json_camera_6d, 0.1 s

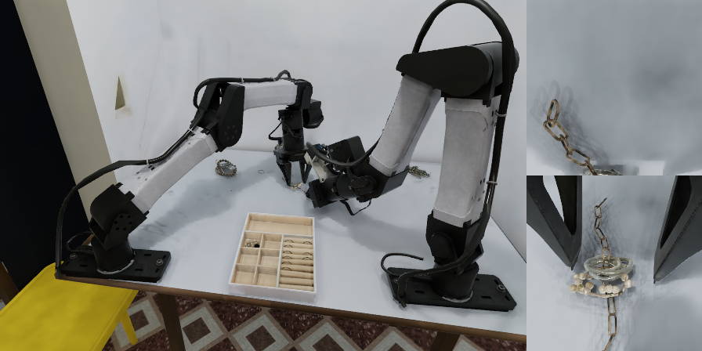R 125 48 835, -42 16 89, 86 -25 45, 3. L 93 13 882, 10 96 25, 93 -18 31, 43. Camera 467, 0 -87 -49
{"right": {"position": [0.125, 0.048, 0.835], "rotation": [-0.291, -0.956, 0.032, 0.858, -0.246, 0.450], "gripper": 0.003}, "left": {"position": [0.093, 0.013, 0.882], "rotation": [-0.340, -0.206, 0.918, 0.935, -0.179, 0.306], "gripper": 0.043}}

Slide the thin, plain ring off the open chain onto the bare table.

{"right": {"position": [0.123, 0.050, 0.834], "rotation": [-0.295, -0.955, 0.036, 0.855, -0.247, 0.457], "gripper": 0.000}, "left": {"position": [0.091, 0.016, 0.883], "rotation": [-0.348, -0.198, 0.916, 0.934, -0.163, 0.319], "gripper": 0.044}}
